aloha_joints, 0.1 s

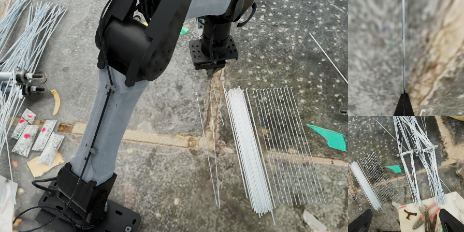R joints -12 76 97 -83 -7 -11, 274 -251 310, 47 2 -88, 2 -100 -2, 95. L joints -12 129 98 -59 0 -47, 420 133 13, 0 0 -100, 58 -81 0, 1. Camera -79 -3 694, 44 21 -87, 43 -90 0
[-0.201, 2.254, 1.712, -1.028, -0.003, -0.821, 0.01, -0.204, 1.329, 1.686, -1.455, -0.115, -0.192, 1.00]

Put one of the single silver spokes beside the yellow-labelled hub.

[-0.175, 2.205, 1.786, -1.161, 0.007, -0.796, 0.00, -0.204, 1.329, 1.686, -1.455, -0.115, -0.192, 1.00]
